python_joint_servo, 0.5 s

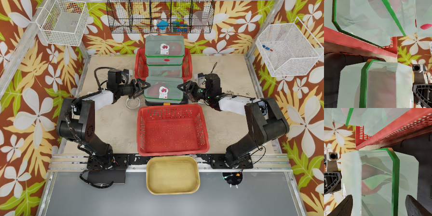R joints 21 89 40 19 -35 58, 347 -72 134, 46 79 -41, 0 -46 -89, 67. L joints -9 90 46 5 48 -43, 359 122 139, 39 -81 -43, -5 -49 87, 66. Camera -185 27 887, 49 1 -87, 0 -100 -1
right.servo_j([0.358, 1.556, 0.704, 0.338, -0.614, 1.020])
right.gripper.move(0.067)
left.servo_j([-0.157, 1.570, 0.804, 0.079, 0.833, -0.754])
left.gripper.move(0.066)

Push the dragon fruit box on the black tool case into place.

right.servo_j([0.361, 1.568, 0.725, 0.328, -0.619, 1.020])
right.gripper.move(0.051)
left.servo_j([-0.158, 1.573, 0.811, 0.092, 0.838, -0.757])
left.gripper.move(0.049)
